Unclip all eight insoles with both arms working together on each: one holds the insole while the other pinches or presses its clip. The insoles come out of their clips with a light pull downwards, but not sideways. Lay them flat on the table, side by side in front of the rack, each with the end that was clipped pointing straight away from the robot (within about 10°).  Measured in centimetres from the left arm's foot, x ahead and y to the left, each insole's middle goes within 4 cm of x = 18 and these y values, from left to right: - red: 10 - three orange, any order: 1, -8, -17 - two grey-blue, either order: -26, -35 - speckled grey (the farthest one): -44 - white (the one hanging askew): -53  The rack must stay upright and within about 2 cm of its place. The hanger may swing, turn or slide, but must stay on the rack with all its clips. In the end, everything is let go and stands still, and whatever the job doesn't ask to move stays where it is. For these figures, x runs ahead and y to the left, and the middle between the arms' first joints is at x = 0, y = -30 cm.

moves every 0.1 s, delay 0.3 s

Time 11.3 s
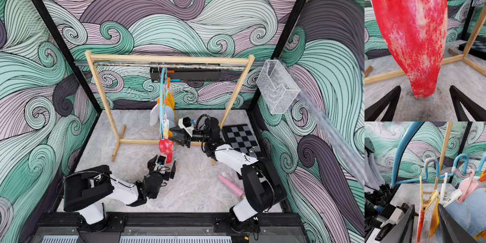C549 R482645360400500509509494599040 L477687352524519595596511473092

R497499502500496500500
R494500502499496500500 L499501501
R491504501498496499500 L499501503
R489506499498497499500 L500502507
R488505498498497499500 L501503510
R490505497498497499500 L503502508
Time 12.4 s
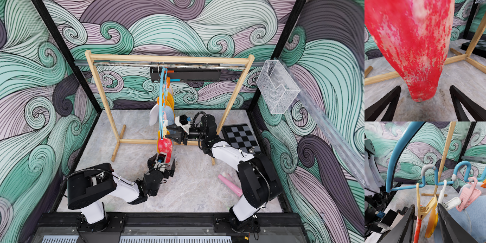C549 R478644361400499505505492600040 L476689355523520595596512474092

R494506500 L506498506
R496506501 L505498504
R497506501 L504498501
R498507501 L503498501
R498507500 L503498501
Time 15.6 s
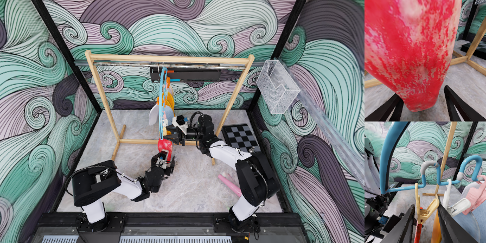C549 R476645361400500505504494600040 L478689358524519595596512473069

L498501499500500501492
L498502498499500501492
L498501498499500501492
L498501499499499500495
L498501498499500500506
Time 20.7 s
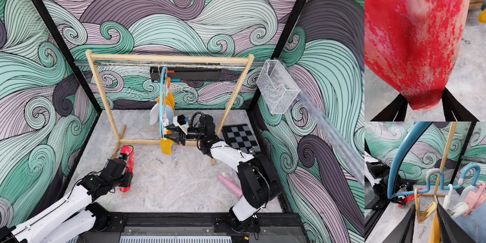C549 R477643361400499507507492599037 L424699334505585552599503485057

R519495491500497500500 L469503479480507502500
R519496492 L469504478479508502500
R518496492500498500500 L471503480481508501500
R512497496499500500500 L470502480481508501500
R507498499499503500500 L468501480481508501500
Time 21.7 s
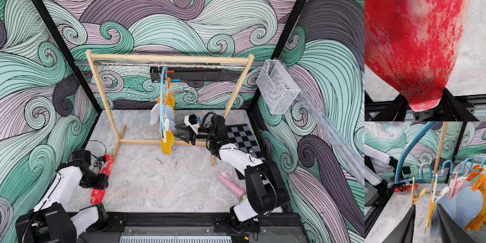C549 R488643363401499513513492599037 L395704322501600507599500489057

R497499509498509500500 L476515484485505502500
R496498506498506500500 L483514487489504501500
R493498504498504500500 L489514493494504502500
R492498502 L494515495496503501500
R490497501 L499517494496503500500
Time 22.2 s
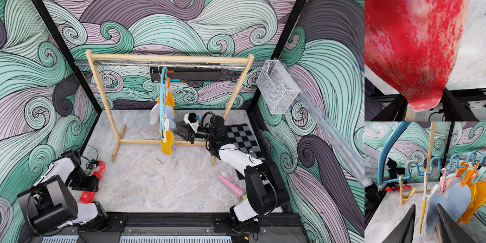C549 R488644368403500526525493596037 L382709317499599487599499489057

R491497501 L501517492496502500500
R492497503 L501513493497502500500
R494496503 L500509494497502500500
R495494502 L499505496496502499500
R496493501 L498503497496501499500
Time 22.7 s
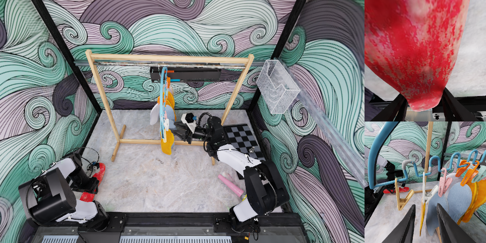C549 R486644368404501528528494596037 L380714317497599487599501487057

R496492500 L497501498496501499500
R496493500 L495499501496501500500
R496493500 L495497501497501500500
R496493500 L496497500497501500500
R496493500 L498498497497501500500
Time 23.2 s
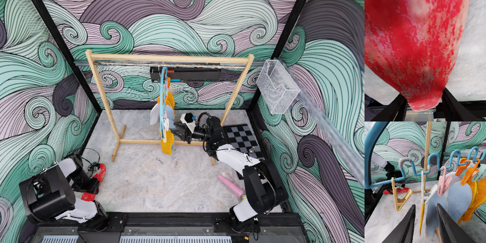C549 R486645369404501529529494596037 L380716318498599486599501487057

R496493500 L499498496496501499500
R497494499 L499498496496501499500
R498497499 L499498495496501499500
R499500498 L500498495497501499500
R499500498 L500498495497501499500
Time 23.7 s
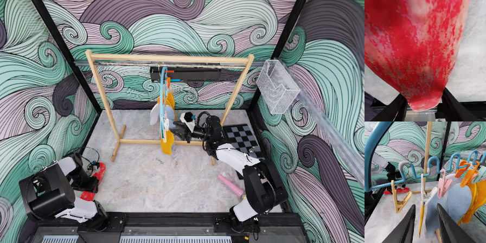C549 R485644369404500528528494596037 L379716319497599487599501487057

R499500498 L500498495497501499500
R499500498 L500498495497501499500
L500498495497501499500
L501498495497501499500
R499500498 L501498495497501499500
L501498495497501500500
R497501501499500500500 L500497496497501500514
R495501503498502500500 L500497497498501500512
R493502504498503501500 L497485502504501504509
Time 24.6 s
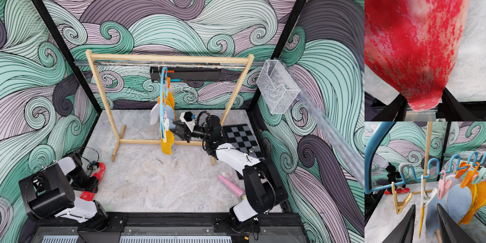C549 R485643369404500528528494596037 L378716319497599486599501486057

R493502506498504501500 L494474507509501508500
R494501507499504501500 L493465511514501511500
R494498508500503501500 L494463512516501511500
R494495507502503501500 L511471512517502505500
R494495507502502501500 L527479512518502500500
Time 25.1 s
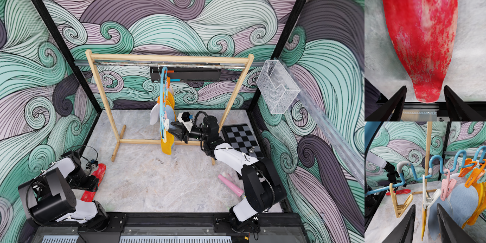C549 R482645369404502528528498596037 L376710322490599497599509487070

R496496505502502501500 L529490508512502497500
R496497505 L537497506511502493505
R496497505502502501500 L541499508512501491505
R496496505502502501500 L541498508513502491500
R496496505502502501500 L542495510516501491500
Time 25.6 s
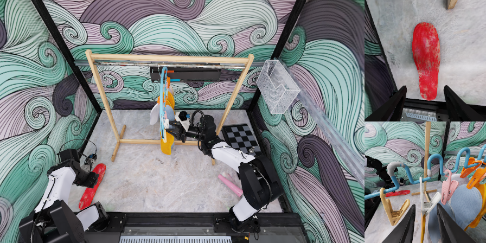C549 R479645370404502529529499596037 L381700326483597518597519486071

R495496505502502501500 L543495512517500491500
R495496505502502501500 L540496512515500491500
R497496505502502501500 L539495514516499491500
R500496504502502501500 L539493516517498491500
R501496503502502501500 L536495514515499492500
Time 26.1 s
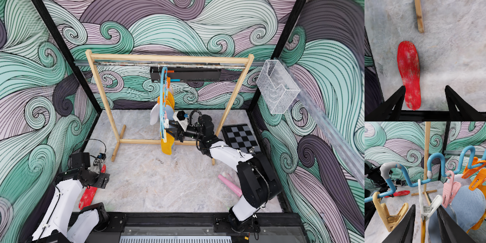C549 R477645371404502529529499596037 L398698330493592539597515482074

R501496503502502501500 L535493515517497492506
R501496503502502501500 L534491518518496492506
R501496503502502501500 L530491517518496493500
R501496503502502501500 L530488519519495493500
R501496503 L531487521521494493500
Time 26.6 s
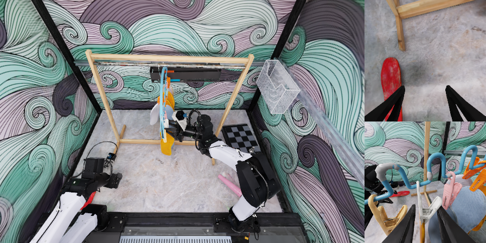C549 R476645372404502529529499596037 L413697333504584554597510478078

R501496502 L529487521520494493500
R501496502 L530485522521494492505
R501496502 L531483524522493491505
R501496502 L530483522521494492500
R501496502 L532481523522495491500
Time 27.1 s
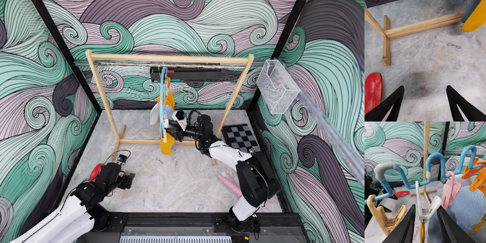C549 R477645372404502530530499596037 L428695337513572568596507474080

R501496502 L534478524524495490500
R501497501 L532479522523496490500
R500497500 L535477521524497488505
L537472522525497487505
L535471520524498487500
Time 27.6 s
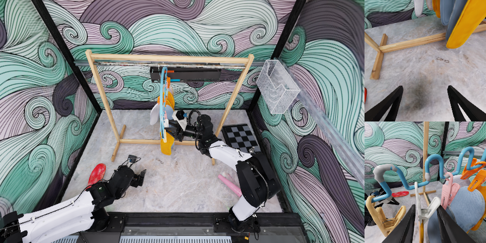C549 R477645372405501531531498595037 L443694342518556581596508473084

L538468519525498486500
L539466519526499485500
L536469516524500487500
L536466520524500486500
L539460525525500484500
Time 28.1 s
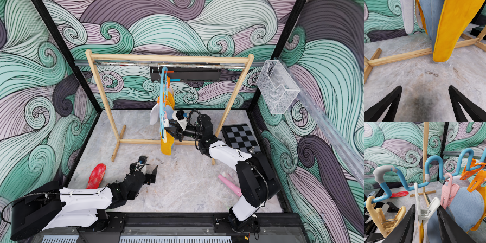C549 R477644372405501531531498595037 L456693347522539589596507473088

L533462521521500486500
L524468525515500488500
L514473529511499491500
L510483525507499494500
L510493523504501497500
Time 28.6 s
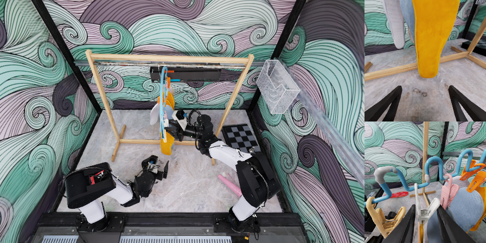C549 R477644372405501531531498595037 L469691354527519594596506471088

L511497519502502499500
L510498518502502499500
L509499517502502499500
L508502513
L508501512
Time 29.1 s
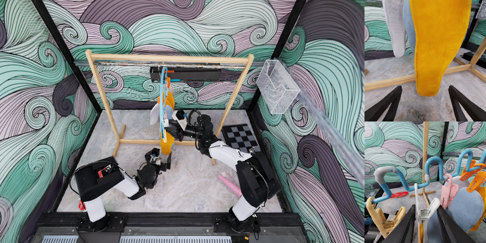C549 R477644372405501531531498595037 L472686364525511596597502474088

L508498511
L507498510
L506500508
L505505505499502502500
L504508502498502503500
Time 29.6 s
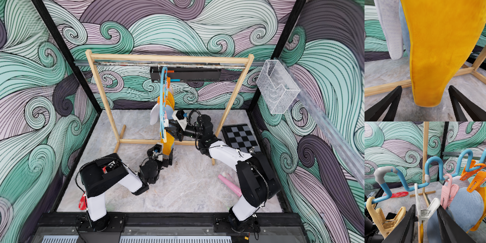C549 R477644372405501531531498595037 L474686370526510596597502474088

L503507501499502503500
L502505501
L502503501
L502502501
L502502501
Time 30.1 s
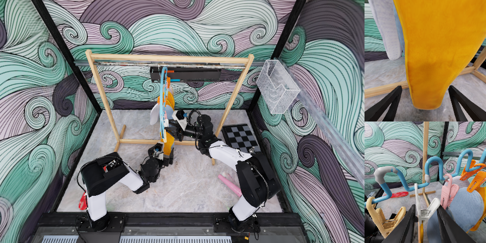C549 R477644372405501531531498595037 L475688371527512596596503473088

L502502501
L502502501
L502502501
L502502501
L502501501
L502499501
L501497501
L501497501
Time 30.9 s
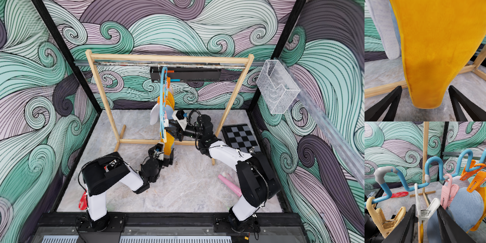C549 R477644372405501531531498595037 L475689371527513595596504472088

L500497500
L500497500
L500497500500499499495
L500497500500499499495
L500497500500499499492
L500498500500500499492
L500498500500500499492
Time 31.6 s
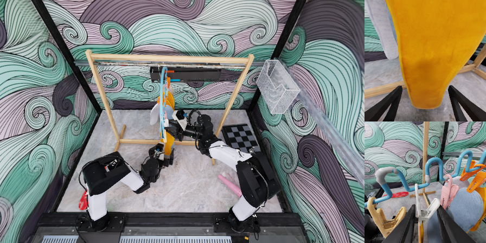C549 R477644372405500531531498595037 L475689371527513595596505472085

L500498500500500499492
L500498500500500499492
L500498500500500499492
L500498500500500499492
L500498500500499499492
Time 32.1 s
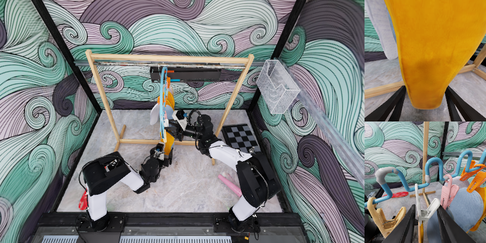C549 R477644372405500531531498595037 L475689371527513595596505472071

L500498500500499499492
L500498500501500499492
L500498500501500499495
L500498499501500499495
L500498500500500499506
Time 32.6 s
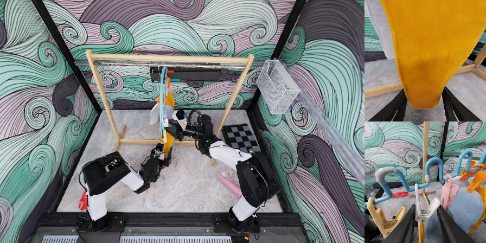C549 R477644372405500531531498595037 L476689371527513595596505472060

L500498500
L500498500
R500501500500500499492 L500498500
R500501500500500499492 L499498500
R500501500500500500484 L499498500
R501501500500500500484 L499498500
R501502501500500500485 L499498500
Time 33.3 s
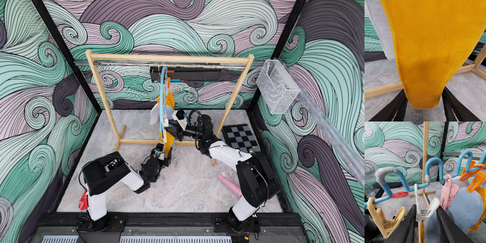C549 R477644372405500531531498595031 L476689371527513595596505472060

R501502501500500499490 L500497500
R501502502500500499492 L500497499
R501502501500500499492 L500497499
R501502502 L500497499
R501502502 L500497499
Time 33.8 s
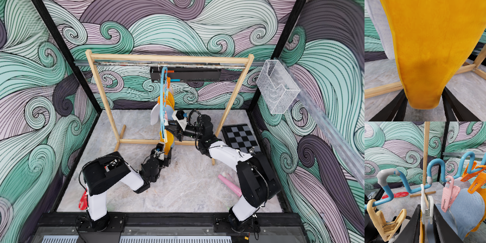C549 R476644372405500531531497595018 L475689371527513595596505472060

R501502502 L500497499
R501502502 L500497499
R501502502 L500498499
R501502501
R500502501
R500502501
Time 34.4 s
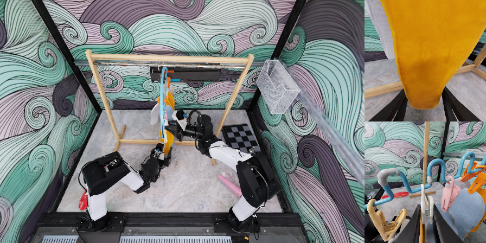C549 R476644372405500530530497595018 L476689371527513595596505472060

hold
R500502500 L500506499
R500502500 L499513500
R500502500 L495517491495499501500
L490521482490498502500
R500502501 L483520469483497504500
R500502501 L479514462479496504500
R500502501 L483510472483496503500
L479519474479494506500
L476532472474494510500
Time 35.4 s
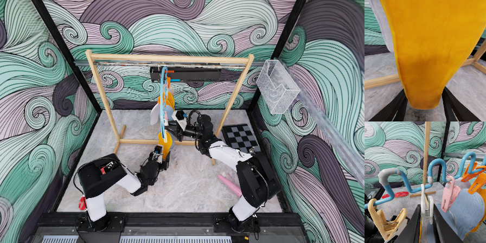C549 R476644372405500530530496595018 L472691364528523593596501471060

R500499500499500500515 L474532467470494511500
R501495499500500500515 L475526466470494510500
R501491498501500501518 L476526465469495510500
R502485497503500502507 L475528462467496511500
R502481496505500503507 L473528460466496511500
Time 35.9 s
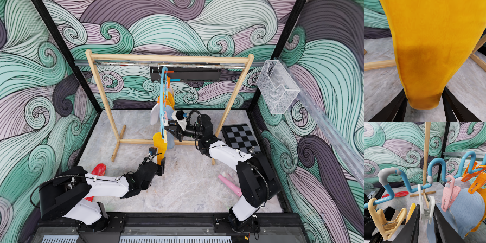C549 R476644372405501530530497595027 L467692356523543587597496476060

R502480496505500503500 L474526459467496511500
R507483495504500503500 L473523459467496510500
R513485495504500502500 L473521458467496510500
R520488493503500502500 L473518459468496509500
R523493491 L473515460468496508500
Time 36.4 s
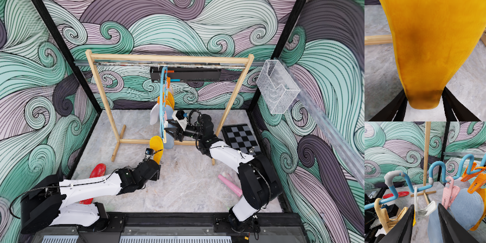C549 R477643371405501530530497595042 L461696345516572567598495482060

R525500489 L473513459468496508500
R525503490 L473511459469496508500
R518505499500494499500 L475510458469496508500
R510506507500490499500 L475511458468496508500
R501507516500487499500 L475511457468496508500
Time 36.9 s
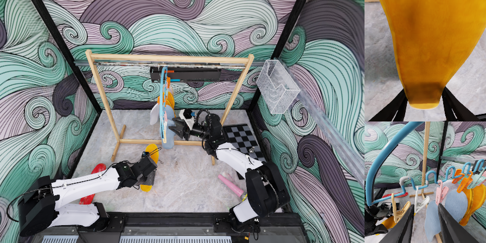C549 R485638369405498532532494595042 L453701332509592538599496488060

R496508522500485499500 L474511457467497508500
R495508523500485499500 L478517462472498507500
R496507522501485499500 L482522469477499506500
R497505513501488500500 L488519477484501505500
R496505508500490500500 L489522482489501505500
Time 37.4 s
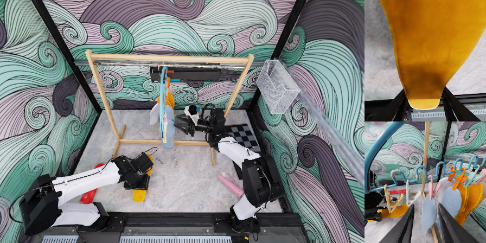C549 R489640376403499522522495597042 L446704320503600506600497496060

R495506504500492500500 L491521487493502504500
R495504506500494500500 L492523490494502504500
R495506507499495499500 L493521492495502504500
R496507506499496499500 L494518493495501504500
R494507505499497499500 L495512495496501504500
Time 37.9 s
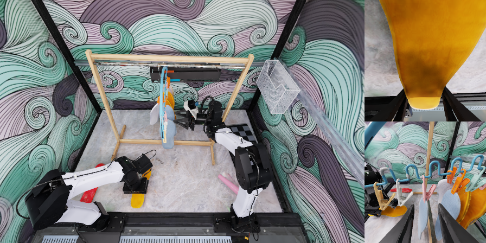C549 R487640381401499510510493599042 L444710316502600493600498498060

R492508504 L496508496496501504500
R490508504 L497506497496501504500
R489507504 L498505498496501504500
R489507503 L499504498496501504500
R492507503 L499502498496501504500
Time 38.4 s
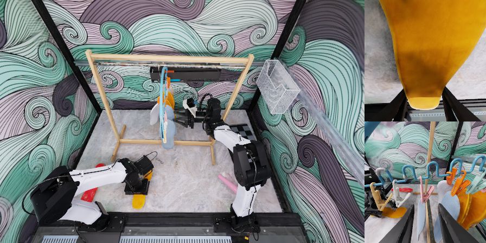C549 R486640383400500508507493599042 L445714316502600493600498498060

R495507505 L497502497496501504500
R496507505 L496502495496502504500
R497506505 L495502494496502504500
R497506505 L495502494496501504500
R497506505 L495502494496501504500
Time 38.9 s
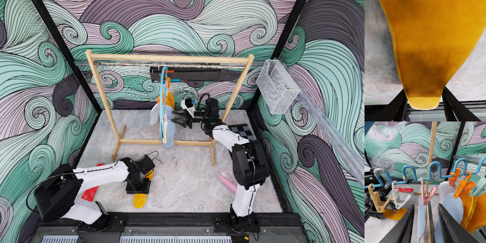C549 R484640382400500506506493600042 L446715317502600493600498498060

R497506505 L495502494496501504500
R497506505 L495502494496501504500
R497506505 L495502494496502504500
R497506504 L495502495496501504500
R498503502 L495501495497501503500
L496501496498501502500
R499498500 L496501496498501502500
R499498500 L496501496498501502500
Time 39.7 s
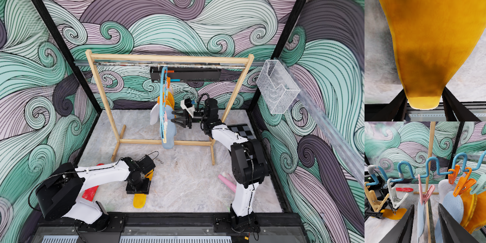C549 R484642384400501506506495600042 L445715317500600491600500498060

R499498500 L496501496498501502500
R499498500 L496501496498501502500
R499498500 L496501496498501502500
R499498500 L497501496498501502500
L497501497
L498500498
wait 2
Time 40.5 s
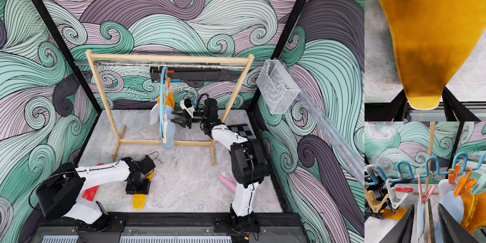C549 R484642384400501506506495600042 L445715316499599490600501497060

hold
hold
hold
R497501500 L501499501501500500514
R494501500501501500500 L501498501501500499513
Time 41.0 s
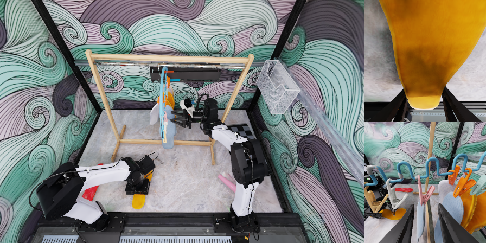C549 R483642384400500506506494600042 L444715316498599489600501497060

R491502500 L506486506506500494509
R490502501501502500500 L509474510511500489500
R491502502 L514463514516501485500
R491502503 L515461515518501484500
R491501503 L514471517520500489500
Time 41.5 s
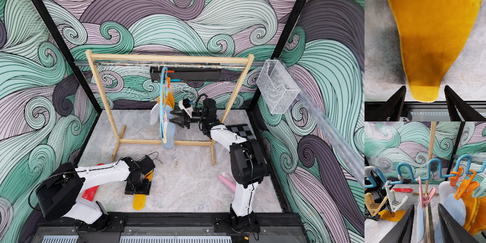C549 R481642383400500506506493600042 L445714316500600491600500497072

R491501503 L514479520522499494500
R491501502 L515486524525498498505
R491502502 L515489529528496499505
R491502502 L515489533531494499500
R491502503 L513489535532493499500
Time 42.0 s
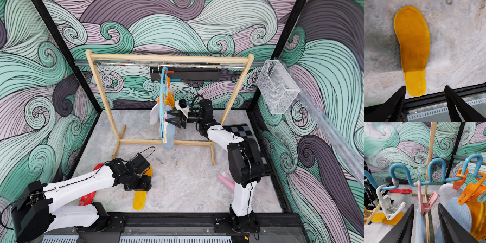C549 R477642383400500507507493599042 L450702321516598512599485492073

R494502503 L514487537533493498500
R498502502 L514485538534493497500
R500502502 L515484537534493497506
R501503501 L515484537534493497506
R501503501 L515483537534493497505
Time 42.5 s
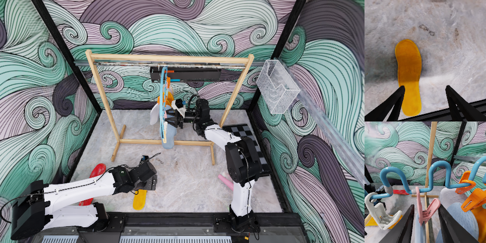C549 R474642384400500507507492599042 L456699328515589542599490487077

R501503501 L515481536535493496500
R501503501 L515478535535494496500
R501503501 L516476534536494496500
R501503501 L516474534536495495500
R501502501 L516472532536495495500
